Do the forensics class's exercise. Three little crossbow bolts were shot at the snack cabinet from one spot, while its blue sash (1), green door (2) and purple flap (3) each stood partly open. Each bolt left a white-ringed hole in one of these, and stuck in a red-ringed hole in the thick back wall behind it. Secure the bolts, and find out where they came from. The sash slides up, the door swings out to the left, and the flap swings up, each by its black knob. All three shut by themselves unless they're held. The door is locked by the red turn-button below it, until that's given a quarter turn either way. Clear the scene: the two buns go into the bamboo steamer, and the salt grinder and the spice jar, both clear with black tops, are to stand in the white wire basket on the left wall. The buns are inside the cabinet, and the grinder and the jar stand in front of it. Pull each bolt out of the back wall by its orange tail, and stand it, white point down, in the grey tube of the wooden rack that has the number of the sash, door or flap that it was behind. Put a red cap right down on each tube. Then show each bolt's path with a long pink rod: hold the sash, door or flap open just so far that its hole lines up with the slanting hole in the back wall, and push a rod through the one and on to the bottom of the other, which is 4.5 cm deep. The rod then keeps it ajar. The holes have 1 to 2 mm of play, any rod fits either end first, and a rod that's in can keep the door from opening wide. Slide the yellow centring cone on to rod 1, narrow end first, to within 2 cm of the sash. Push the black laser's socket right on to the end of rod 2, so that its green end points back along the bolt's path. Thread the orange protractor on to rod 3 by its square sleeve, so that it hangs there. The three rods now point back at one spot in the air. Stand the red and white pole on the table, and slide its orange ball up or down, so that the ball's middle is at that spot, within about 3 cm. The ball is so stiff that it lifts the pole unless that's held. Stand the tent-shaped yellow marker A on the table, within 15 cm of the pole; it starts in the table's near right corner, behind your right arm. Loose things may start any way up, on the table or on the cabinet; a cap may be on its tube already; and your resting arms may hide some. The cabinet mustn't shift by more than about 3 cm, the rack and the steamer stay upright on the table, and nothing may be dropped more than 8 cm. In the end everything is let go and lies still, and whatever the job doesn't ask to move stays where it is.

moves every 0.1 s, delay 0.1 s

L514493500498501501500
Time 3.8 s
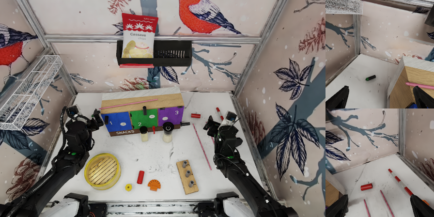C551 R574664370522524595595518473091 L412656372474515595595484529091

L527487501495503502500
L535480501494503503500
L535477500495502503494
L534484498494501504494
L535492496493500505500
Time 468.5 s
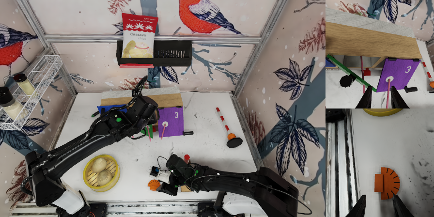C551 R499707305436576500518515597038 L487647366517562577595468504025

hold
hold
R501501499
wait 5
R494507499
R488511499
R488511499
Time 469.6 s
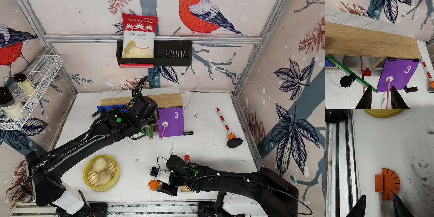C551 R498708305436577500517514598038 L487647366517562577595468504025

R487509502
R486505504500503503500
R486506504500503503500
R488506504500502502500
R490506504500502502500
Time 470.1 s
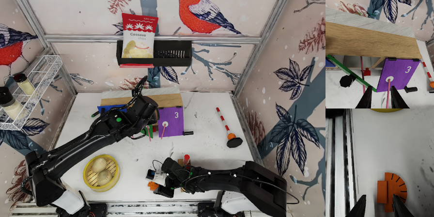C551 R495712304437577499516514598038 L487647366517562577595468504025

R492505504
R493505503
R493506503
R494506502
R496505502
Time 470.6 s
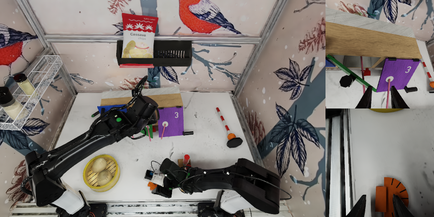C551 R493714304436577500516514598038 L487647366517562577595468504025

R497503502
R498503501
R499503501
R499503501
R500503501
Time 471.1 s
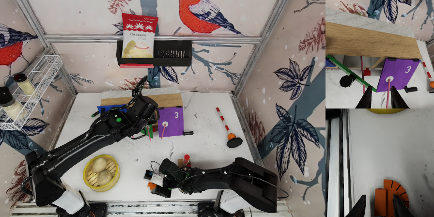C551 R492715305435576500516514598038 L487647366517562577595468504025

R500503500499501500463
R501503500499501499463
R502502499499501499485
R503503499499501498486
R503503499500500498486
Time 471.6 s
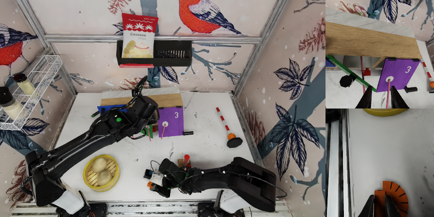C551 R491714305434575500517515597015 L487647366517562577595468504025

R503503499500500498486
R503503499
R503502499
R503502498
R503502498
R503503499
R503502499
R503502499
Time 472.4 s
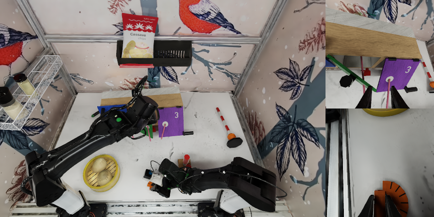C551 R491714305434575501517514597016 L487647366517562577595468504025

R503502499
R502502499
R501501499
hold
hold
R501501499
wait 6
R501492500
R501483499
R499471504499505502490
R494461511499511507490
R486456520499518513490
R479455527499522518490
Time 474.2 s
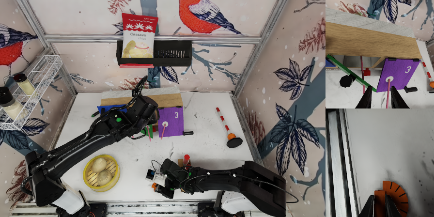C551 R496712303441581501524517596016 L487647367517562577595468504025

R477457530498525520490
R476457531498527521490
R475454532499527524490
R474451533499527526490
R476450533499527528490
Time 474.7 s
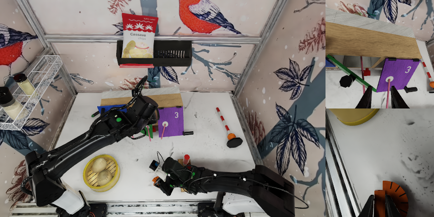C551 R496707309438577513548525584016 L487647367517562577595468504025

R478451531498527528490
R480452530497527528490
R482451530497527529490
R483451529497526530490
R485451528497526530490
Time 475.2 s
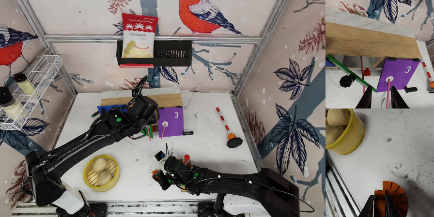C551 R495701315434570527567539564016 L487647367517562577595468504025

R486451527497525531490
R487450527497525531490
R488450526496524532490
R489450525496524532490
R490450524496523533490
